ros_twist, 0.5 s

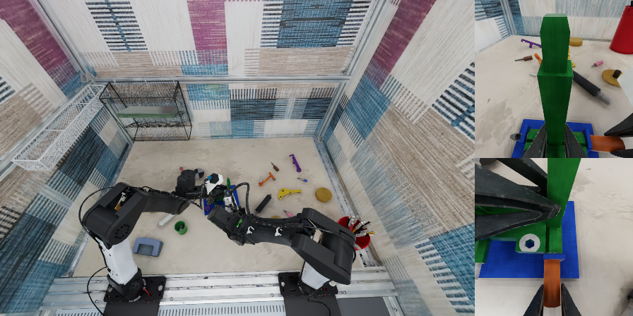R 267 -39 50, 71 7 -70, 16 -98 6, 16. L 340 -17 87, 21 -94 -28, -98 -22 0, 16. Camera -45 -60 794, 62 -1 -78, -3 -100 -1

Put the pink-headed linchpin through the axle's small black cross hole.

right_twist: {linear: {x: 0.001, y: -0.001, z: 0.000}, angular: {x: -0.02, y: 0.01, z: 0.01}}
right_gripper: {position: 0.028}
left_twist: {linear: {x: 0.000, y: 0.000, z: 0.000}, angular: {x: 0.00, y: 0.00, z: 0.00}}
left_gripper: {position: 0.028}
